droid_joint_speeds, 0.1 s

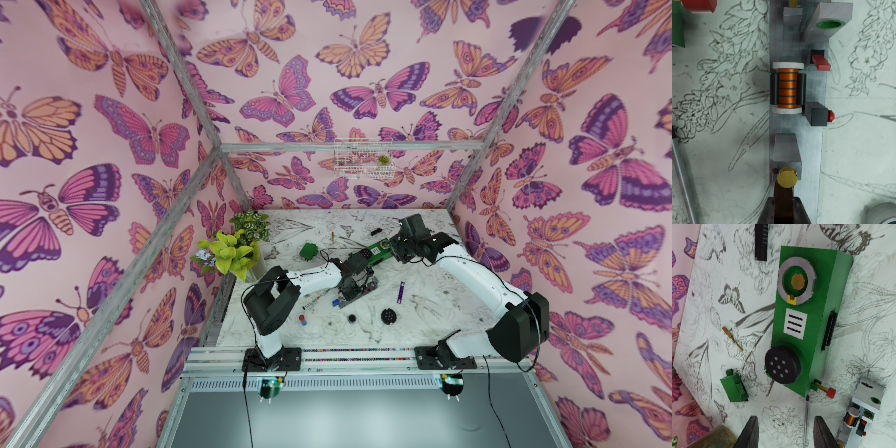R joints 25 82 71 -44 0 80, 340 -139 203, 51 26 -82, -65 -50 -57, 33. L joints -50 102 65 -38 2 12, 231 16 51, 12 -22 -97, -88 -47 -1, 11. Camera -114 77 889, 65 0 -76, -1 -100 0

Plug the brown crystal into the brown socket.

[0.00, 0.00, 0.00, 0.00, 0.00, 0.00, 0.63, 0.00, 0.01, -0.04, 0.06, 0.00, 0.00, 1.00]
